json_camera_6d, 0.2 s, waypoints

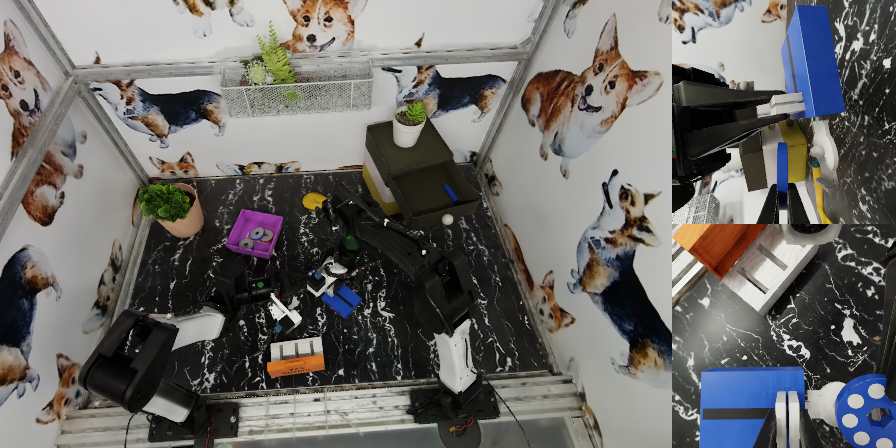R -5 155 888, -29 80 53, -75 -53 39, 14. L -76 140 894, 93 -15 33, -19 58 79, 6. Camera 954, -1 -56 -83
{"right": {"position": [-0.005, 0.155, 0.888], "rotation": [-0.594, 0.286, -0.752, -0.750, -0.534, 0.390], "gripper": 0.014}, "left": {"position": [-0.076, 0.140, 0.894], "rotation": [0.315, 0.800, -0.511, -0.189, 0.580, 0.792], "gripper": 0.006}}

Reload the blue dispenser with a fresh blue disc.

{"right": {"position": [-0.005, 0.155, 0.889], "rotation": [-0.597, 0.287, -0.749, -0.749, -0.533, 0.393], "gripper": 0.000}, "left": {"position": [-0.068, 0.144, 0.902], "rotation": [0.323, 0.807, -0.494, -0.184, 0.566, 0.804], "gripper": 0.000}}
